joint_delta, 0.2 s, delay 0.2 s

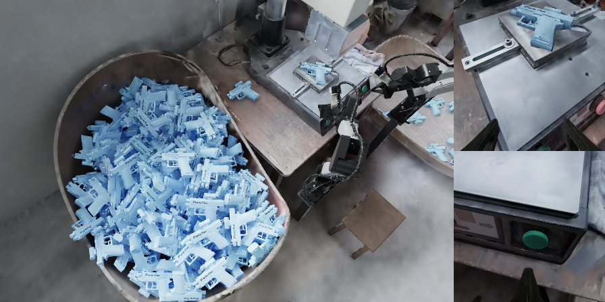R joints 49 31 18 -41 21 26, 163 -225 76, 62 17 -76, 27 -96 0, 0. L joints -59 69 33 -2 -24 -17, 232 66 135, 71 -40 -57, -50 -87 -1, 71. Camera -111 961 1319, 35 -30 -89, -65 -76 0

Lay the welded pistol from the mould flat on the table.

R502501505494505504500 L613623555689695652501
